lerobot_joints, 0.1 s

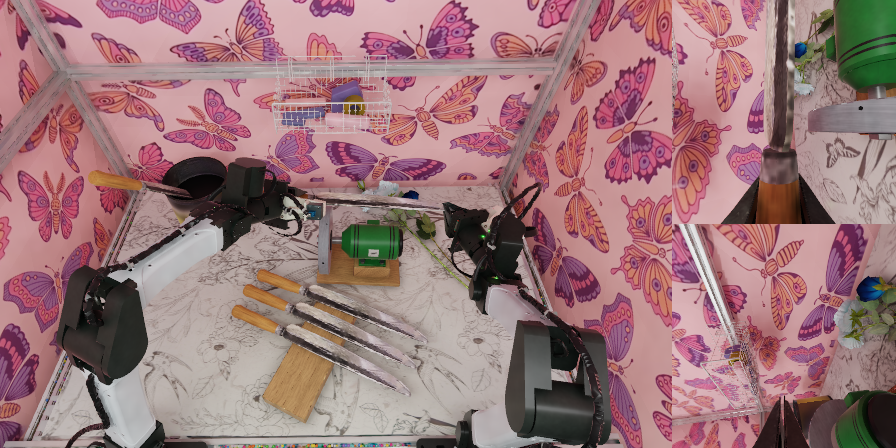R joints -9 85 42 36 -26 91, 448 -299 241, 95 29 -11, -13 3 -99, 2. L joints -26 108 88 -11 14 78, 483 23 238, 64 -59 -49, -57 5 -82, 25. Camera -119 -51 882, 63 0 -77, -1 -100 -1
{"right_j1.pos": -8.5, "right_j2.pos": 84.8, "right_j3.pos": 42.3, "right_j4.pos": 35.7, "right_j5.pos": -26.0, "right_j6.pos": 90.8, "right_grip.pos": 2, "left_j1.pos": -26.1, "left_j2.pos": 107.8, "left_j3.pos": 88.5, "left_j4.pos": -10.5, "left_j5.pos": 14.1, "left_j6.pos": 77.9, "left_grip.pos": 27}

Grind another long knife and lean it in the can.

{"right_j1.pos": -8.7, "right_j2.pos": 84.5, "right_j3.pos": 42.6, "right_j4.pos": 36.1, "right_j5.pos": -25.5, "right_j6.pos": 89.7, "right_grip.pos": 0, "left_j1.pos": -26.2, "left_j2.pos": 107.2, "left_j3.pos": 88.2, "left_j4.pos": -11.3, "left_j5.pos": 15.2, "left_j6.pos": 75.7, "left_grip.pos": 0}
